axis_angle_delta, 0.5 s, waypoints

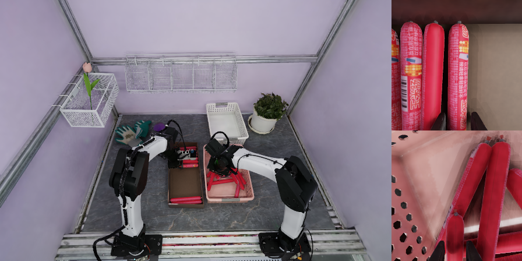R 313 -38 42, 26 14 -96, -33 -92 -22, 23. L 353 135 22, 1 -36 -93, -100 -4 1, 27. Camera -113 67 870, 64 -1 -77, -2 -100 0

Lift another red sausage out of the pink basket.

right position: 0.4 0.4 -1.8; rotation: -0.79 0.62 0.00 1.9; gripper: 2.2
left position: 0.0 0.0 1.6; rotation: 0.55 0.15 0.82 0.8; gripper: 2.4
